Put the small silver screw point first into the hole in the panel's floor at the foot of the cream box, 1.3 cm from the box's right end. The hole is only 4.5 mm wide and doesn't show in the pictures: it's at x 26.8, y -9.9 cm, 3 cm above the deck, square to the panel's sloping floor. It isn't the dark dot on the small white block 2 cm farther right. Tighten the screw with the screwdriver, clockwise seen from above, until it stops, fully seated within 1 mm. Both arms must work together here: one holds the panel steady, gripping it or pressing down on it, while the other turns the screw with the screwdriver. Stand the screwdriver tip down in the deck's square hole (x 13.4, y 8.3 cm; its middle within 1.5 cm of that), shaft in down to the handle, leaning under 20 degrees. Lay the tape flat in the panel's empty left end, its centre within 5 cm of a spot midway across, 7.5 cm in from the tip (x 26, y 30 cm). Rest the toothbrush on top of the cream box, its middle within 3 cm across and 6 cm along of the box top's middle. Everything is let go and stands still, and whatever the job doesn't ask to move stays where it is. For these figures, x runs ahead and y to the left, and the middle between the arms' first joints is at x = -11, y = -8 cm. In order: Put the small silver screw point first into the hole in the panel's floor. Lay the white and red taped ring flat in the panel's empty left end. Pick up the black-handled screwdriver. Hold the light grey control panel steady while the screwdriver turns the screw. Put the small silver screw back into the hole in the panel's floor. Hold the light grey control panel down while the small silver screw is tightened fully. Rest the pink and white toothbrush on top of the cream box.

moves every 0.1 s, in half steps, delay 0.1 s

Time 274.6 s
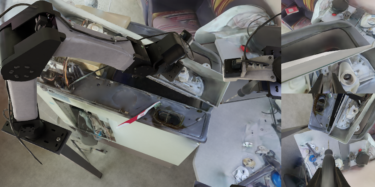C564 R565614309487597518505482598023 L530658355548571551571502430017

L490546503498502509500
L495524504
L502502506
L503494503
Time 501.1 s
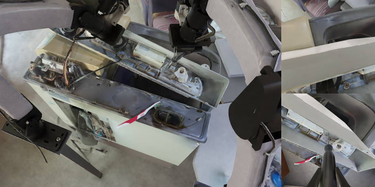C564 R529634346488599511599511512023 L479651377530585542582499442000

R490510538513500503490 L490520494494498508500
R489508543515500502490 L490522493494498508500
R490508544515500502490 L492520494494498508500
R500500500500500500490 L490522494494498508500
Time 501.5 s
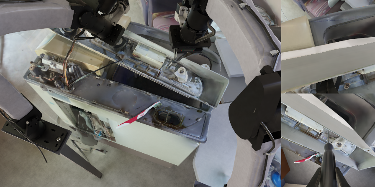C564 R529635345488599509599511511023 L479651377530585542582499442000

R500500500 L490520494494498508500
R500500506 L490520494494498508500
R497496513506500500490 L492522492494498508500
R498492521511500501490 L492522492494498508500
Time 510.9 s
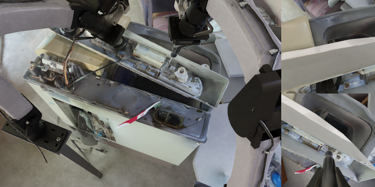C564 R529633354487597521599511512023 L479651377530585542582499442000

R499500498498512501490 L490522493494498508500
R499504498494524502490 L490520493494498508500
R501504498494534502490 L490522493494498508500
R502504499492540502490 L490520494494498508500
R502504499492544500490 L492520492494498508500
R502504499492544500490 L490520493494498508500
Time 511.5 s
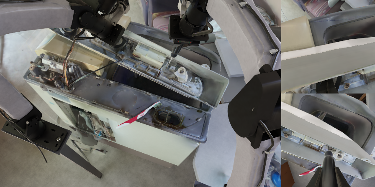C564 R529633354487597521599513499023 L479651377530585542582499442000

R502502499493534498490 L490520493494498508500
R500502500495524495490 L492520492494498508500
R500504500496514495490 L490520493494498508500
R498504501496510495490 L490520493494498508500
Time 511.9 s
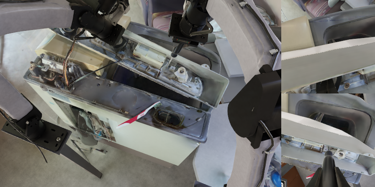C564 R529633354488597521598515486023 L479651377530585542582499442000

R498504501496506495490 L490522493494498508500
R498504501496506495490 L490522493494498508500
R500504500496504495490 L490522493494498508500
R501508502496502495490 L490522493494498508500
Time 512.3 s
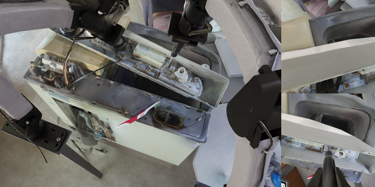C564 R529632353489597521597514482023 L479651377530585542582499442000

R502514508 L490522493494498508500
R506512513 L492522492494498508500
R505504511 L492522492494498508500
R505504511 L490520494494498508500
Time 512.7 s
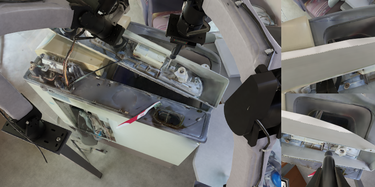C564 R528633352490598518597513482023 L479651377530585542582499442000

R505504511 L490520493494498508500
R507496509506500498490 L490520493494498508500
R506488507506500498490 L490520494494498508500
R506480507510500499490 L490520493494498508500
R506470507513500501490 L492520492494498508500
R504464505513500503490 L490520493494498508500
R503458503514500504490 L490522493494498508500
R501458502514500504490 L490522493494498508500
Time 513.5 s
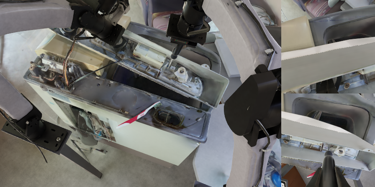C564 R529633353492598519598512482023 L479651377530585542582499442000

R501460502514500504490 L490520494494498508500
R501460502514500504490 L490522493494498508500
R501460502514500504490 L490522493494498508500
R501460502514500504490 L490520493494498508500
R501460502514500504490 L490520493494498508500
R501462502514500504490 L490522493494498508500
R500470500509500504490 L490522493494498508500
R500486500 L490520494494498508500
R500504500 L490520493494498508500
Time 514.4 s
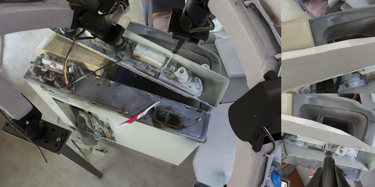C564 R529627353490596525597515482023 L479651377530585542582499442000

R498512501 L492520492494498508500
R498510501 L490520493494498508500
R498510501 L490522494494498508500
R498510501 L492520492494498508500
R498510501 L490520493494498508500
R498510501 L490520494494498508500
R498510501 L490522493494498508500
R500510500 L490522493494498508500
R498508501 L490520493494498508500
R499510498499488498490 L490520493494498508500
R500510494501474496490 L490522493494498508500
R502508491504462493490 L490520493494498508500
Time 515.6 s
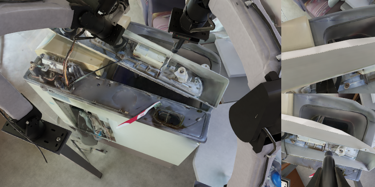C564 R529627353490596526597515483023 L479651377530585542582499442000

R502496491509452493490 L490522493494498508500
R502482493513448494490 L492520492494498508500
R504468493515444496490 L490520493494498508500
R504458491518444497490 L490520494494498508500
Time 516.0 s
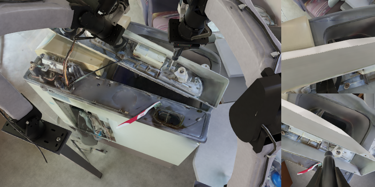C564 R529633351491597521600509504023 L479651377530585542582499442000

R503460489518442497490 L490522493494498508500
R501460487516442498490 L490522493494498508500
R501460489516440498490 L490522493494498508500
R500462492516440498490 L490520493494498508500
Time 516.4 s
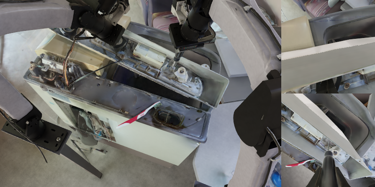C564 R530633350488597521595505530023 L479651377530585542582499442000

R498462492516440498490 L490520493494498508500
R496462493516442498490 L490522493494498508500
R496462493516442500490 L490520493494498508500
R496462495516442500490 L490520493494498508500
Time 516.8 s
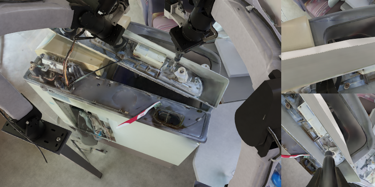C564 R530633350486597520584501554023 L479651377530585542582499442000

R498462494516440498490 L492522492494498508500
R496462495516440498490 L490520493494498508500
R496464493514440498490 L490520493494498508500
R494466493514440498490 L490522493494498508500
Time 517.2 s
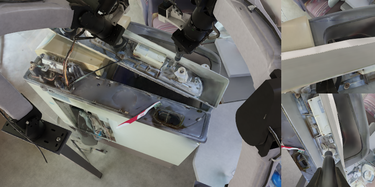C564 R530633350484597520567496574023 L479651377530585542582499442000

R496468495512442499490 L490520493494498508500
R495468495512442499490 L492520492494498508500
R495470495510442499490 L490520493494498508500
R495476495510442497490 L490522493494498508500
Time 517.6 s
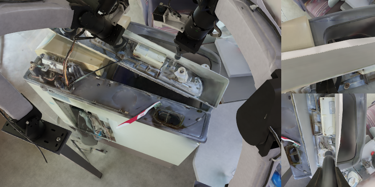C564 R530631351482596520545490589023 L479651377530585542582499442000

R494482493507442496490 L490522493494498508500
R495490491503442495490 L490520493494498508500
R495494491501442496490 L490520493494498508500
R495498489501442496490 L490522493494498508500
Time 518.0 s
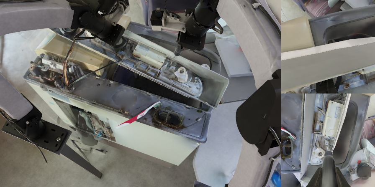C564 R530630352480596521520483596023 L479651377530585542582499442000

R496498487499442496490 L490520493494498508500
R496496487498458499490 L490520493494498508500
R496492487496472501490 L492520492494498508500
R498492484495484504490 L490522493494498508500
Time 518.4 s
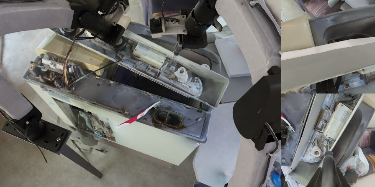C564 R529631353480596519498480598023 L479651377530585542582499442000

R498492484495490505490 L490522493494498508500
R498492486493494506490 L490520493494498508500
R498492486493496506490 L490522493494498508500
R499492488495498505490 L490520493494498508500
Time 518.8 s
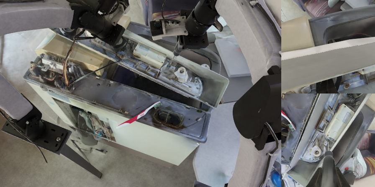C564 R529631352479596518492480598023 L479651377530585542582499442000

R497494490 L490520493494498508500
R496498493 L490522493494498508500
R499498496 L490520493494498508500
L492520492494498508500
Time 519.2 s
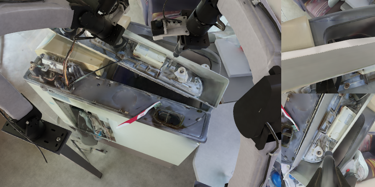C564 R529630351477596516491482598023 L479651377530585542582499442000

L490522494494498508500
L490520493494498508500
R499498502501494498490 L492520492494498508500
R495496504503486497490 L490520493494498508500
R493498504505480496490 L490522493494498508500
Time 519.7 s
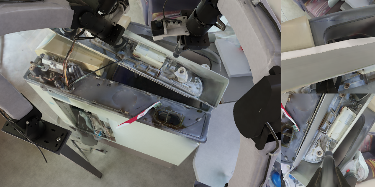C564 R529629351477596516490482598023 L479651377530585542582499442000

R490506503505478495490 L490522493494498508500
R490514501501480496490 L490520493494498508500
R490516503501482496490 L490520493494498508500
R492516502499488496490 L490522493494498508500
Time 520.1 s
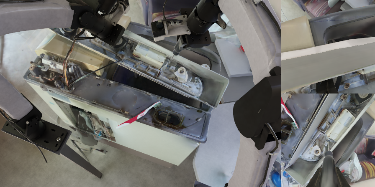C564 R529629351477596516482479596023 L479651377530585542582499442000

R492512502499492498490 L490520493494498508500
R492508500499494498490 L490520493494498508500
R492506500 L492520492494498508500
R492506500 L490520493494498508500
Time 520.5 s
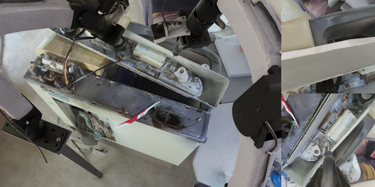C564 R529629351477596516479479596023 L479651377530585542582499442000

R494506500 L490520493494498508500
R494508500 L490522493494498508500
R494506500 L490520493494498508500
R496504499 L490520493494498508500
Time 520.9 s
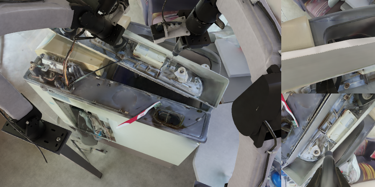C564 R528630351477596515478479595023 L479651377530585542582499442000

L490520493494498508500
L490522493494498508500
L492522492494498508500
L490522493494498508500
R502502501 L490520493494498508500
R501504502 L490520493494498508500
R501506502 L490520493494498508500
R501508502 L490520493494498508500
R501508502 L490522493494498508500
R501508502 L490522493494498508500
R501508502 L490520493494498508500
R501508502 L490522493494498508500
R501508502 L490522493494498508500
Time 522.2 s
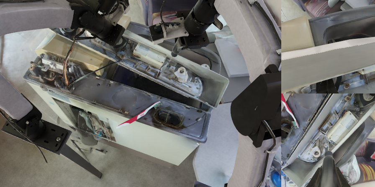C564 R528631351477596515477480595023 L479651377530585542582499442000

R502506501 L490520493494498508500
L490522493494498508500
L490522493494498508500
L490520493494498508500
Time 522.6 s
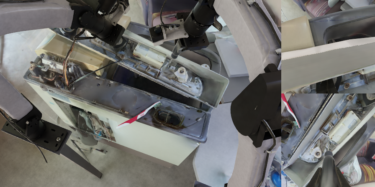C564 R528632351477596513477481595023 L479651377530585542582499442000

L490522493494498508500
L490522493494498508500
L490520493494498508500
L490520493494498508500
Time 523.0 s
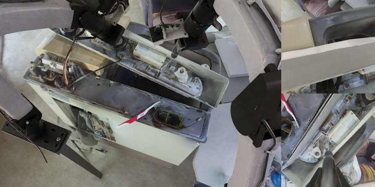C564 R528632351477596514477481595023 L479651377530585542582499442000

R500498500 L492520492494498508500
L490520493494498508500
R500502500498500499490 L490520493494498508500
R498504501 L490522493494498508500
R498508501496504499490 L490522493494498508500
R499510502494510500490 L490520493494498508500
R498512501496504499490 L490520493494498508500
R498512501496498499490 L490522493494498508500
R498510501 L490522493494498508500
R498510501 L490522493494498508500
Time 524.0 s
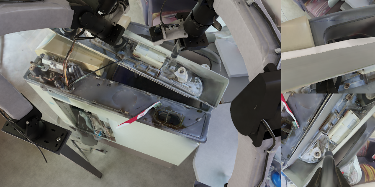C564 R528632351477596514478481596023 L479651377530585542582499442000

R498510501 L490522493494498508500
R499508502 L490520493494498508500
R499506502 L490522493494498508500
R499506502 L492520492494498508500
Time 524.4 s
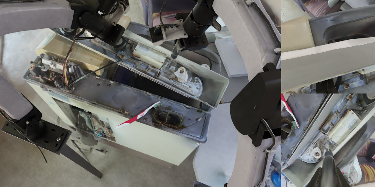C564 R528632351477596513477482596023 L479651377530585542582499442000

R499506502 L490520493494498508500
R498506501 L490520493494498508500
R498506501 L492520492494498508500
R498506501 L490520493494498508500
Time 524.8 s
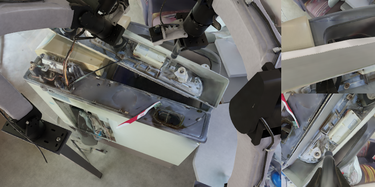C564 R528632351477597513477482596023 L479651377530585542582499442000

R498506501 L490520493494498508500
R498506501 L492522492494498508500
R500506500 L490522493494498508500
R500506500 L490522493494498508500
R499502498 L490520493494498508500
R499498498500500500490 L490520493494498508500
R499496498502496499490 L490520493494498508500
R499494498504492499490 L490520493494498508500
R499494498506488498490 L490522493494498508500
R499494498506486498490 L490522493494498508500
R499494496504488499490 L490520493494498508500
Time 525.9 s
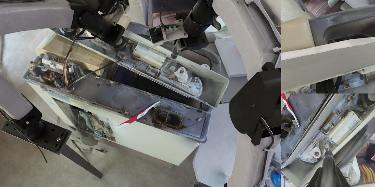C564 R528633351477597513474481595023 L479651377530585542582499442000

R499494498504492499490 L490520493494498508500
R499494498 L490522493494498508500
R499494498 L490522493494498508500
R499494498 L490520493494498508500
